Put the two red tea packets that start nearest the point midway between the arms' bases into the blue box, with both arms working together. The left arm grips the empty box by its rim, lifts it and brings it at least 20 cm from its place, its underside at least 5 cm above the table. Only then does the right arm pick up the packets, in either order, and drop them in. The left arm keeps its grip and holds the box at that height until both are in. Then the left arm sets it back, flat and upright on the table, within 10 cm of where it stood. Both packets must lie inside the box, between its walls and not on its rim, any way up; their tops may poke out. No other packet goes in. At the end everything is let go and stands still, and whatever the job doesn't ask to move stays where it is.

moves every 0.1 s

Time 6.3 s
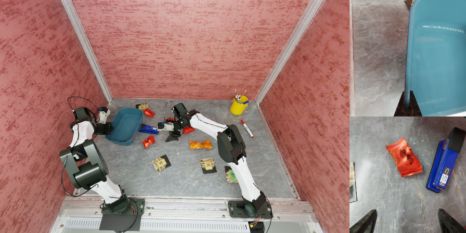C551 R487701375434575496479486597084 L413685376524578557597482483004

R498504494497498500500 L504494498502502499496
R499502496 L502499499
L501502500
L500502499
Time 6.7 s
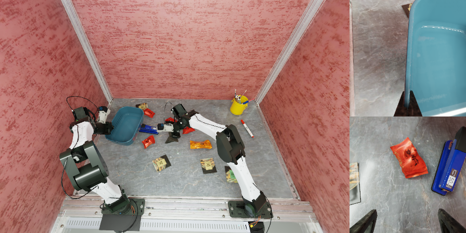C551 R487702373434575493477489597084 L414684376525577559597482482004

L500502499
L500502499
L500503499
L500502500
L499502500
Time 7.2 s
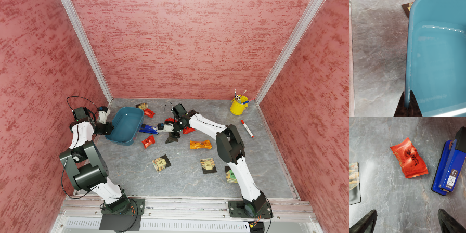C551 R487702373434575493477489597084 L414684376526577558597482482004

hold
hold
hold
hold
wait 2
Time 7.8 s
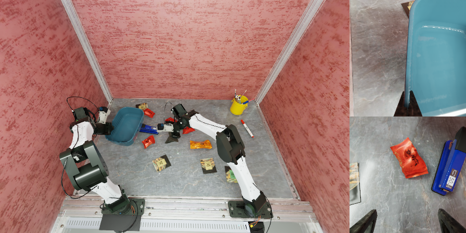C551 R487702373434575493477489597084 L414684375526578558597481482004

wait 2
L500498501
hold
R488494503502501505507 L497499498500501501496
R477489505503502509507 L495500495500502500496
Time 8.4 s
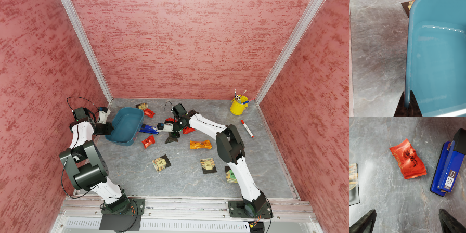C551 R486702374433574495477487597088 L414685375526578557597481482004

R463494497501502511500 L483500494
R454501487498500512500 L474500494501500500496
R460509484496499509500 L475499496
R470516485495499506500 L482499496
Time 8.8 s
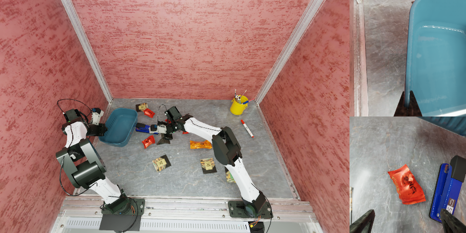C551 R473701370426567494477483596090 L405685374523578558597483484004

R485513494495501503500 L494498499
R494507501497502503500 L501498500
R499504504497502502500 L505499500
R500505503 L505499500
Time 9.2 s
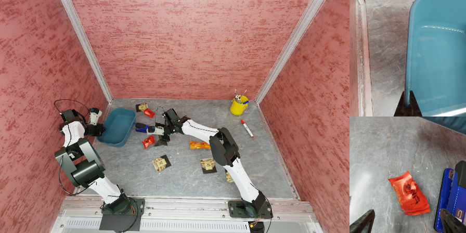C551 R471702369424565494478484596090 L403685373524578558597483483004

R501506501 L505499500
R502506502 L504499500
R502506502 L504499500
R501506501 L503499500
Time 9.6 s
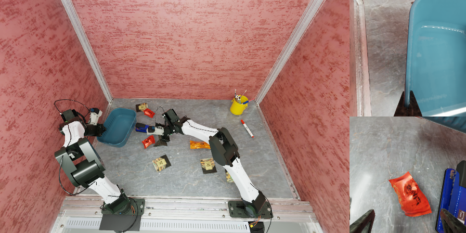C551 R470703369424565493479485597090 L404684373525577558597482482004

R501504500
R501502501
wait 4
R497503502502499500500
R492506503504498501500
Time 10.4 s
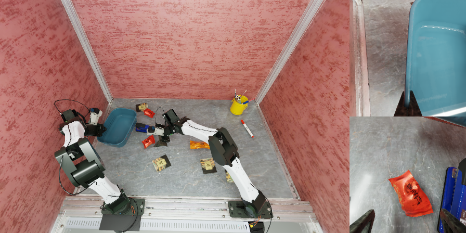C551 R470704369424565492479486597090 L404684373526577558597482482004

R484513502505497501500
R477517501506496502500
R476514501507496502500
R475510497507495502500
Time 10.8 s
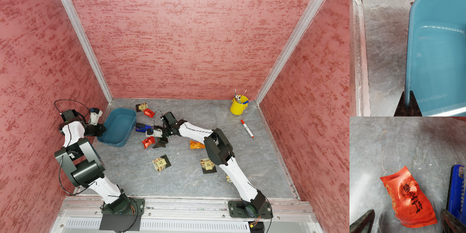C551 R467712370424565492477485596090 L404684373526577558597482482004

R479503496507496501500
R483498497506497501500
R489496499506498501495
R492496501505499501495
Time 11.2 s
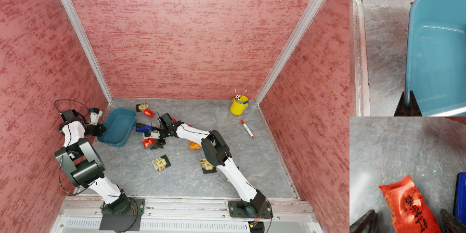C551 R463713369423564491475483595088 L404684373526577558597482482004

R493497501505500500490
R494497500504500500490
R494498500504500500490
R494498499504499500490
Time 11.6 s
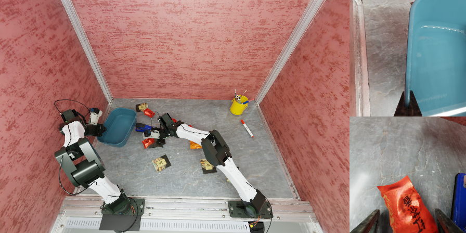C551 R463712369423564492475482595073 L404684373526577558597482482004

R495498499503499500490
R496498499502499500490
R498499500501500500490
R500500501501500499490
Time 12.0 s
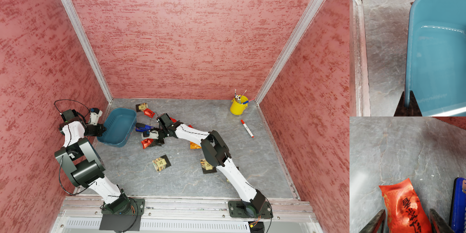C551 R461712369423564493474479594059 L404684373526577558597482482004

R501501501500500499490
R501501500500500499490
R501501499499500499490
R502502499499500499490
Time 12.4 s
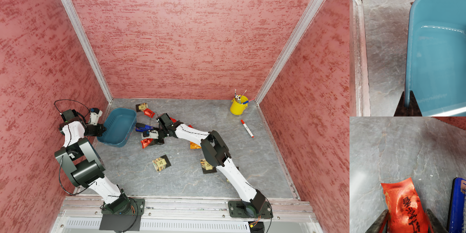C551 R461712369423564494474478594050 L404684373526577558597482482004

R502501499499500499495
R501501499499500500495
R504497497498501498495
R507492495497501497505
R513473497498503498500
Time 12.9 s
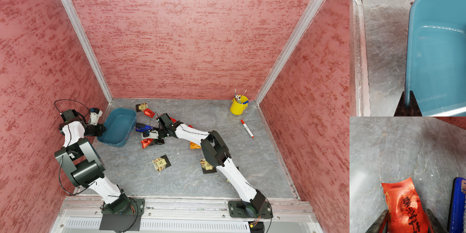C551 R462712369424564493474479594050 L404684373526577558597482482004

R518454499498506498500
R530434501499511499500
R536414505501515501500
R544406507503517502500
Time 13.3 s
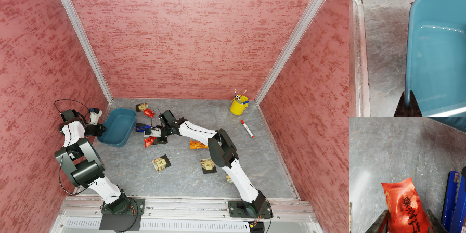C551 R469699366426568497480483596050 L404684373526577558597482482004

R549408510503519502500
R550417509503519502500
R549427506502518502500
R537443502501513502500
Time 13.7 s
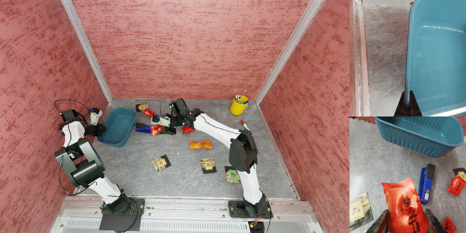C551 R482673369425565512496478597050 L404684373526577558597482482004

R527455500501510502500
R517472500501506502500
R511484500500505501500
R509487501501504501500
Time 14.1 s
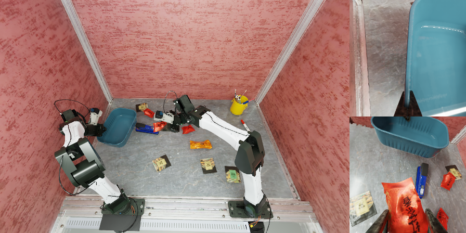C551 R485668368426566515500478597049 L404684373526577558597482482004

R508487502501503502500
R507486501501503502500
R507485501501502503500
R506485501502502503500
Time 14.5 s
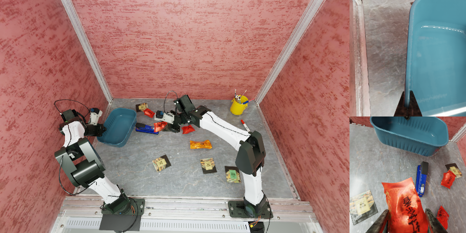C551 R487667368426566516502478598049 L404684373526577558597482482004

R504487502502501503500
R501491502
R498497502
R498501501
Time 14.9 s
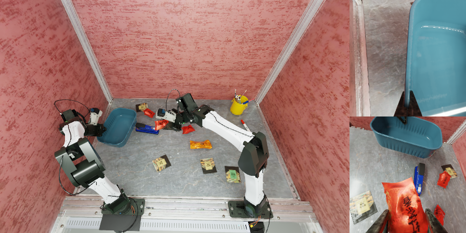C551 R488664368425564518503477597049 L404684373526577558597482482004

R498501501
R498502501
R499502500
R499503500
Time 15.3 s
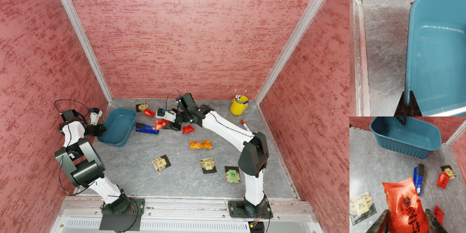C551 R487663369425564518503476597049 L404684373526577558597482482004

R499503500
R499503499
R499503499
R499503499
R500503500
R500503500
R500503500
R500503500
R500503500
R500503500
R500503500 L508501500500502501496
R500503500 L517501499500506501496
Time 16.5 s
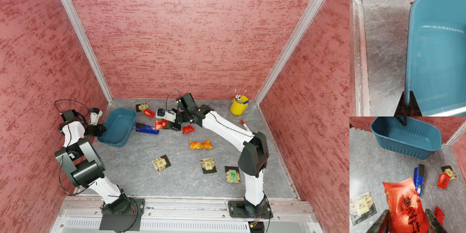C551 R487663368425563518503476597049 L405685373526577558596481481004

R500502500 L537502499500512502496
L554501500500518503496
L567502499500522504496
L570502498500523504496
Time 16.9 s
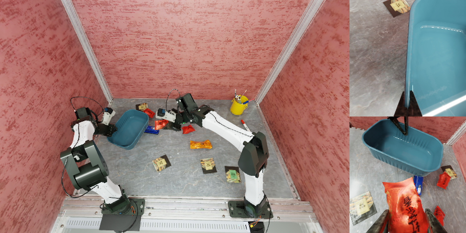C551 R487664368425564518503477597049 L423684374535578552591484463004

L569503497499523504496
L568504497499523504496
R495499506498507501500 L564505496498522504496
R491498511497514503500 L561506495498521503496
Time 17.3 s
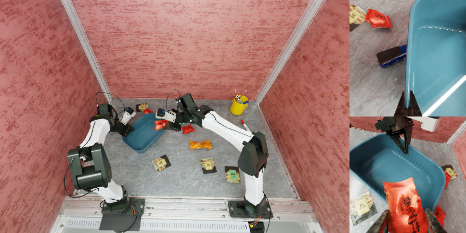C551 R487664369425564518505478597048 L446684373546579541578486439004

R483504513493522505500 L544505496498515503496
R477508512491526506500 L529504497499510502496
R474520505489528506500 L512504499499505502496
R476528502487529505500 L502503501
